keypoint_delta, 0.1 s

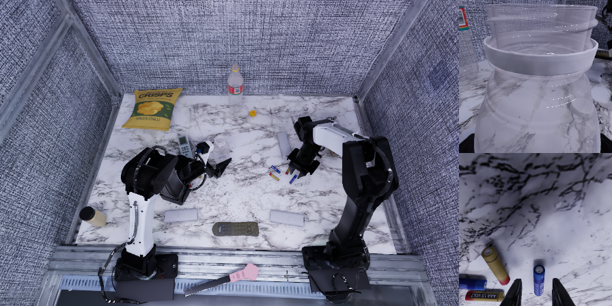R 235 855 412, -13 98 -15, 77 1 -64, 26. L -55 820 487, 77 9 63, 63 0 -78, 92. Camera 882, -2 86 51, 100 3 0

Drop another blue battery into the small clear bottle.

R500500500504500497497500503 L499500501503498497497498503
